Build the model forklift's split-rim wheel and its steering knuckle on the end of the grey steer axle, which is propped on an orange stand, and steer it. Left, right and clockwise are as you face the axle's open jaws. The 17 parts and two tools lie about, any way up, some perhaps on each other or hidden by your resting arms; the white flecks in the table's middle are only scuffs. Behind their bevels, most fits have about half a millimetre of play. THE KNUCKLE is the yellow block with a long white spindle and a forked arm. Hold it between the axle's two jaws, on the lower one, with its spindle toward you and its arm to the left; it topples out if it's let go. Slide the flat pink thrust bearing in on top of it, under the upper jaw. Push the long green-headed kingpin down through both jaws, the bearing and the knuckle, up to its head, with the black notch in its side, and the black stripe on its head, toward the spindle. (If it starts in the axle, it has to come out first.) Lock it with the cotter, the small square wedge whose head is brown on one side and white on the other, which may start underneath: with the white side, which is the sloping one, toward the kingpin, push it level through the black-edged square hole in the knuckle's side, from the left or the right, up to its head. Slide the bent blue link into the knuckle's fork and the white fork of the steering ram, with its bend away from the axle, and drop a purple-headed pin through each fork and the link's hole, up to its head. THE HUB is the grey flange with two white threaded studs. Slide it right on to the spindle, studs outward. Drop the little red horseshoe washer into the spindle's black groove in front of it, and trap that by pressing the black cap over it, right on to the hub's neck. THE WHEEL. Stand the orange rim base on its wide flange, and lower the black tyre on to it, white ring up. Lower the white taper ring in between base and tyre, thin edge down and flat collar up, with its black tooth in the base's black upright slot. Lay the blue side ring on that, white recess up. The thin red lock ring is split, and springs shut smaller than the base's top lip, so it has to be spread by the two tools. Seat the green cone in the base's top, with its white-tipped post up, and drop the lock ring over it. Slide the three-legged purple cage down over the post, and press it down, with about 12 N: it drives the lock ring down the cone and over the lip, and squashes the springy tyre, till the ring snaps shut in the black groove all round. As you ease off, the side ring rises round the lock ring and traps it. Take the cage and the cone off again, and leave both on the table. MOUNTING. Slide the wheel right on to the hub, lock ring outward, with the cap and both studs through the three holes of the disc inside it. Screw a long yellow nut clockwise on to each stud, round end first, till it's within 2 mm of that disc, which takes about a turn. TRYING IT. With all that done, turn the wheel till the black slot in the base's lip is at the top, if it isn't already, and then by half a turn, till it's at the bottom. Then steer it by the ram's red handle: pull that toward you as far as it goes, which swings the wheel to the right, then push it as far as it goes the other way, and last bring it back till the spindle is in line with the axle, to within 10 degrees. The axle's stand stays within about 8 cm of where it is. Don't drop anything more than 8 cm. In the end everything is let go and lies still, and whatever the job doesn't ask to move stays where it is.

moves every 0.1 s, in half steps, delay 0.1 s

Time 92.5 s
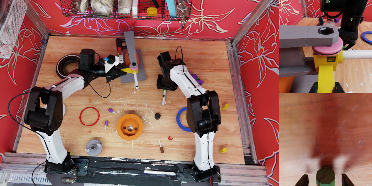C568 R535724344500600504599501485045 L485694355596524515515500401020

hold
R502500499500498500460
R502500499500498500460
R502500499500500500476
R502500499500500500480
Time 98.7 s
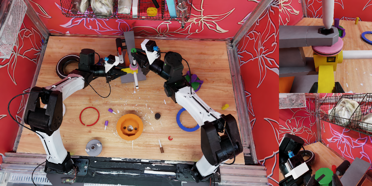C568 R494656358420503560560500580021 L485694355596524515515500401020

R497480500507498502490
R498484501
R498486501
R500490503
R500494500
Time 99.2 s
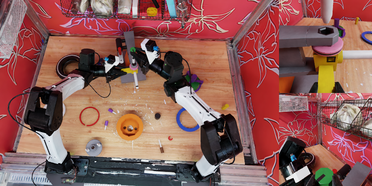C568 R493654358419501559559498581021 L485694355596524515515500401020

hold
hold
hold
R504502502497502500509 L500500500500500500509
R508502507496502498500
R508506507
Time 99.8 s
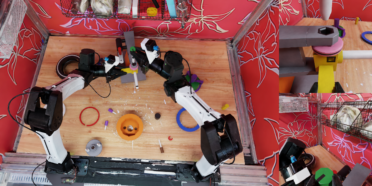C568 R493653358419500559559497581021 L485694355596524515515500401020

R508510507495502496500
R506522505495500496500
R505530504495500496500
R505536504
R505542504
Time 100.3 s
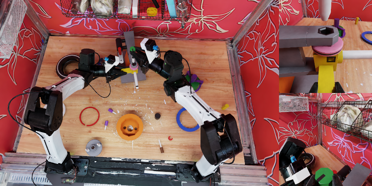C568 R493653358419501558558497581022 L485694355596524515515500401020

R507546502
R506550501
R506550501
R507548500
R507546500494502499500 L500500500500500500514
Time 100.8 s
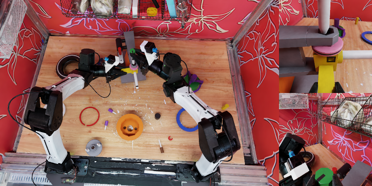C568 R493657358419500558558496581022 L485694355596524515515500401020

R506544501493502498500
R505544504489502496500 L498500501498498501495
R506546505489502496500 L498502501498498501495
R508546504488502497500 L498502501498498501495
R508546504488502497500
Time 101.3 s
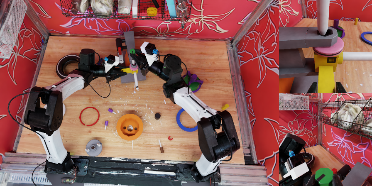C568 R493657358419498558558495581022 L485693354596524514515500401023

R505544504486502495500 L498502501498498501495
R502538503488502494500
R503516500493500498500
R503496498
R503490498
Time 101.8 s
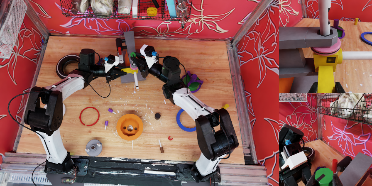C568 R493664358419503559559498581022 L485693354596524514515500401021

R503490498
R503502498
R503514498
R502526499
R500534500
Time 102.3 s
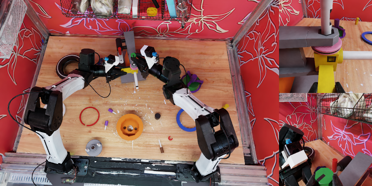C568 R494665358419503559559498581022 L485694355596524515515500401021

R498540501
R497540502
R497524502
R498516501
R498514501
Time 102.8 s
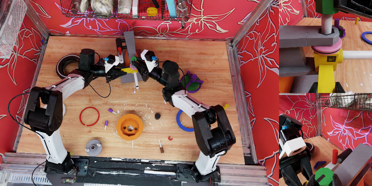C568 R494672358419504559559499581022 L485694355596524515515499401021

R498516501
R497518502
R497520502
R498518501
R497522502
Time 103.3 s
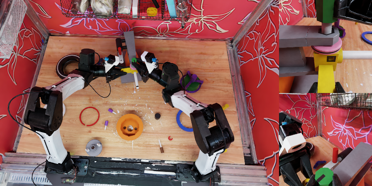C568 R494674358419503559559498581022 L485694355596524515515499401021

R497524502
R497524502
R497524502
R498524501
R498524501
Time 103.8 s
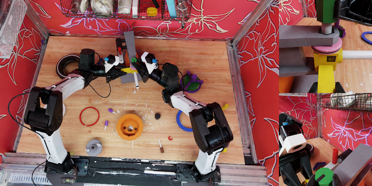C568 R494674358419501559559497581022 L485694355596524515515499401021

R498522501
R498522501495500496500
R498520501495500496500
R498518501495500496500
R498518501495500496500
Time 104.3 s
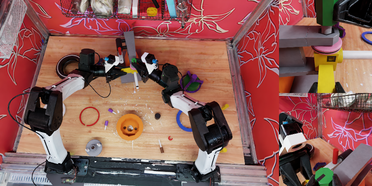C568 R494674358419500558558497581022 L485694355596524515515499401021

R500516500495500496500
R500514500
R500512500
R500510500
R500510500
R500510500
R500510500
R500508500
R500508500
R500508500
R500508500
R500508500
R500508500
R500508500
R500504500499500498490
R500498500500500500490
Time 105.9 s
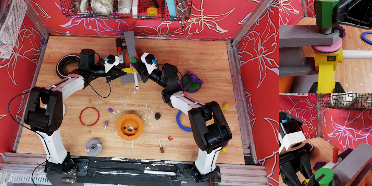C568 R494676358419502558558497581022 L485694355596524515515499401021

R500482500505500504525
R500482500505500504525
R500482500506500505518
R500472500508500507500
R500464500509500508500
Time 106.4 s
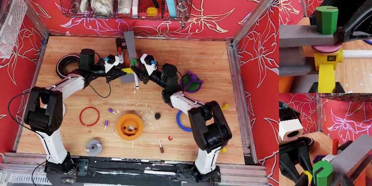C568 R494682358419508558558499581046 L485694354596524515515499401021

R498436501518500511500
R500426503522500513500
R500426503522500513500
R500430503521500511500
R498438501519500508500
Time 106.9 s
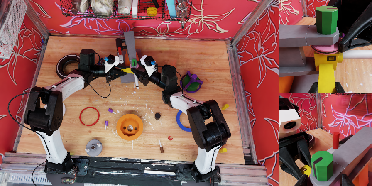C568 R494683358419509558558501581046 L485694354596524515515499401021

R498448501515500506500
R500460500512500506500
R502476499507500502500
R500496500
R499508498
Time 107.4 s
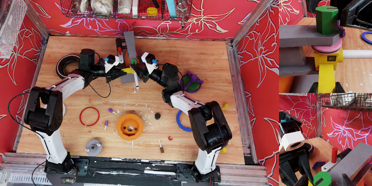C568 R494675358419500559559496581046 L485694354596524515515499401021

R499510498
R500510500
R500510500
R500510500
R500510500
R500508500
R500506500
R500504500
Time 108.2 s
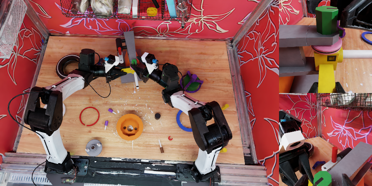C568 R494675358419501559559497581046 L485694354596524515515499401021

hold
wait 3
R521490484
R540480470
R549488443490502493500
R550498427480506487500
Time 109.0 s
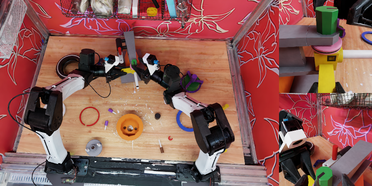C568 R497674356419502559559498581046 L485694354596524515515499401021

R530510434479504486500
R526534435471508482500
R526560435462512476500
R520570447463510478500
R519566443462512476500
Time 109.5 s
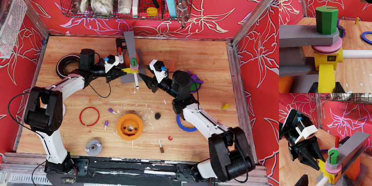C568 R504672343422515561562502578046 L485694354596524515515499401021

R521570439458514474500
R526580422450518470500
R529580415449518469500
R531584416447520467491
R534594416446520466491
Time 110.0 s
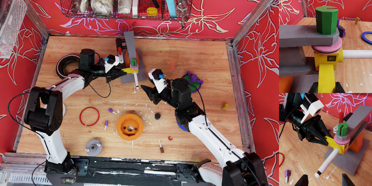C568 R507676330431537562569508572044 L485694354596524515515499401021

R536598412442522464494
R538596411441522465500
R538590411443524465500
R539578413445524467500
R539566415449524469500
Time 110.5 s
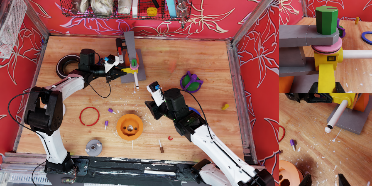C568 R511690313447567552577513562037 L485694354596524515515499401021

R537556417451524469500
R539554415453526468500
R537554414453524468500
R539554413452526466500
R542554413452526466500
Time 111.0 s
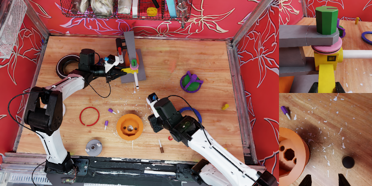C568 R516698297465587535585514551037 L485694354596524515515499401021

R541556411451526465500
R542558410449526463500
R543556407451524462500
R541550411453524465500
R535538433464520472500
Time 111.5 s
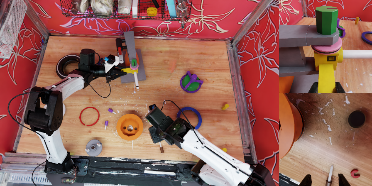C568 R520707281484598512592510538037 L485694354596524515515499401021

R531532441468518474500
R528530444470516477500
R525528443470512477500
R524524449474512479500
R525524453475510481500
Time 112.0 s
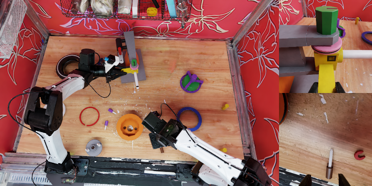C568 R523711273495600499595505530037 L485694354596524515515499401021

R523522457478508481500
R524522459479508483500
R525522461479508483500
R525522461479508483500
R529524458478506481500
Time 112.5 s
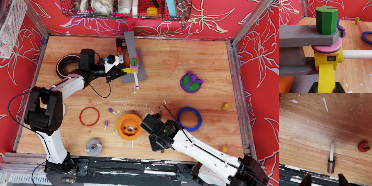C568 R524712269497600493596504526037 L485694354596524515515499401021

R528524461480504480500
R527520467484504482500
R527518472485504484500
R525516473486504485500
R526516475486504485500
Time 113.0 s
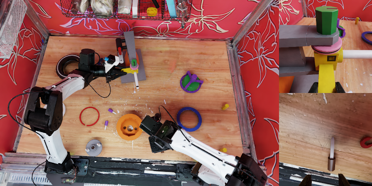C568 R524713267499600490597503525037 L485694354596524515515499401021

R526516475486502485500
R523514477489502486500
R515508486493502490500
R507502492
hold
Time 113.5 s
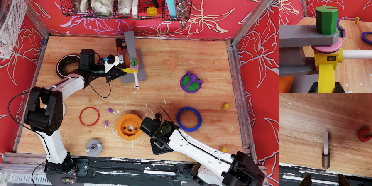C568 R527715264505599485597498524037 L485694354596524515515499401021

hold
hold
hold
R500516500
R503528498
R502534496
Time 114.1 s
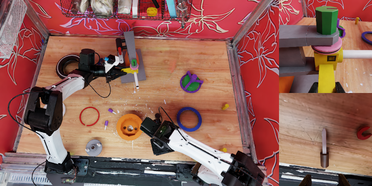C568 R528716263507598484597497523037 L485694354596524515515499401021

R496532501
R488526507502498506500
R487524510503498508500
R489520508502498506500
R490520507504498505500
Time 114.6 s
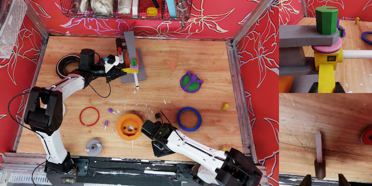C568 R529721262508598482597496524037 L485694354596524515515499401021

R490518507504498505500
R490520507504500505500
R490514507504498505500
R490508507504498505500
R490504507504498505500
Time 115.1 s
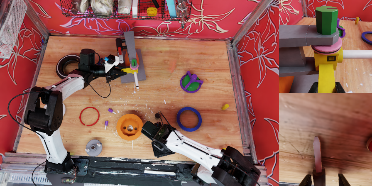C568 R530724262508598482597496524037 L485694354596524515515499401021

R490502507504498505500
R492502506
R492502506
R494502505
R495502504
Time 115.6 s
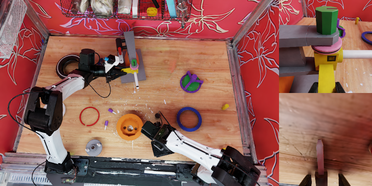C568 R529725262507598483597497524037 L485694354596524515515499401021

hold
hold
hold
R502500499500500500464
R502500499500500500464
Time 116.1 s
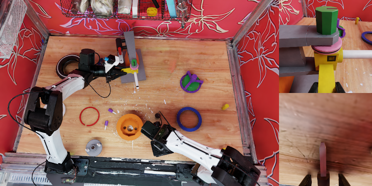C568 R528725263506598484597498524027 L485694354596524515515499401021

R502500499500500500485
R500498500500500500488
R500500500500500500488
R500498500500500500488
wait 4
R501470504
R503440508
R506410531501490502490
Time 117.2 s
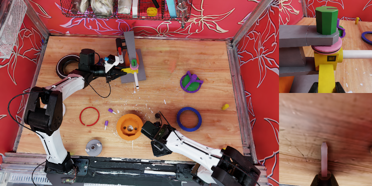C568 R528724262507598483597497524013 L485694354596524515515499401021

R507394550501484502490
R520412565500476500490
R529434568496468495490
R536458563496464491490
R532474569496460491490
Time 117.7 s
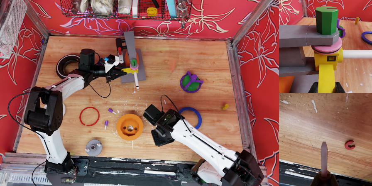C568 R528708274504599486594501533013 L485694354596524515515499401021

R530482575498458494490
R527486582498458497490
R527496588499458496490
R523502590499456496490
R522508589500458497490
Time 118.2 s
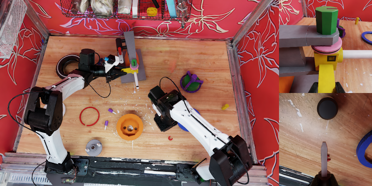C568 R532706290509599486585500552013 L485694354596524515515499401021

R522514589499458498490
R522518589500460500490
R521522590502460499490
R517528588503462500490
R514530582503466500490
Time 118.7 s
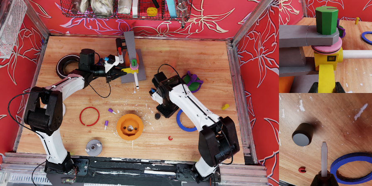C568 R536709306513598486571501570013 L485694354596524515515499401021

R513528573503470500490
R510524560503476500490
R509520551504480502490
R507518545504486502490
R506516541503488500490
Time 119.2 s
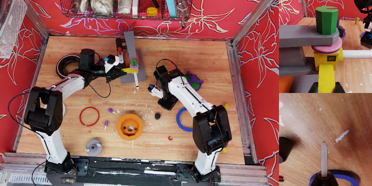C568 R538714316514598488559501581013 L485694354596524515515499401021

R505516536503492500490
R505514534503492500490
R506514531503494500490
R506514531503494500490
R506514531
